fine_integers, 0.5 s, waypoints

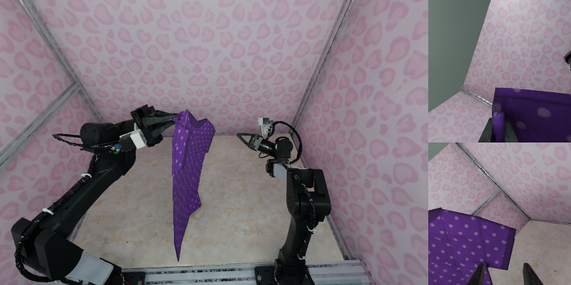R 474 -186 279, 43 88 19, 69 -18 -70, 38. L 287 29 540, -8 -94 32, -37 -27 -89, 11. Camera -67 -64 832, 67 -1 -74, -3 -100 -2
47415,-18626,27908,-14415,-2352,-10141,3759,28700,2922,53984,2193,-16338,22419,1132

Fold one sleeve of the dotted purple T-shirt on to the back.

47413,-18630,27915,-14413,-2356,-10146,3684,28304,3042,54354,2008,-16350,22494,0
